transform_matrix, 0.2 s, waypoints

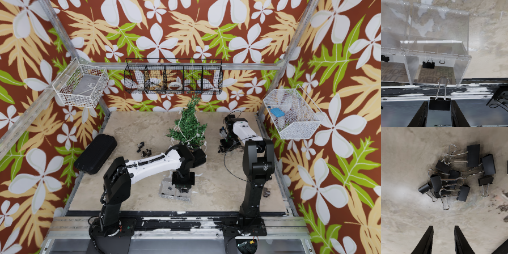R 386 -278 58, -1 0 -100, 31 -95 -1, 26. L 144 -23 105, -25 0 -97, -4 -100 1, 25. Camera -116 -51 891, 64 0 -77, 0 -100 0
right matrix: 0.951 0.309 -0.010 0.386 0.309 -0.951 0.005 -0.278 -0.008 -0.007 -1.000 0.058; gripper: 0.026
left matrix: 0.967 -0.042 -0.253 0.144 -0.043 -0.999 0.002 -0.023 -0.253 0.009 -0.968 0.105; gripper: 0.025

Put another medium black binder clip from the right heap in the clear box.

right matrix: 0.951 0.309 -0.011 0.386 0.309 -0.951 0.004 -0.278 -0.009 -0.008 -1.000 0.059; gripper: 0.027
left matrix: 0.963 -0.029 -0.266 0.143 -0.026 -1.000 0.016 -0.026 -0.267 -0.008 -0.964 0.097; gripper: 0.012
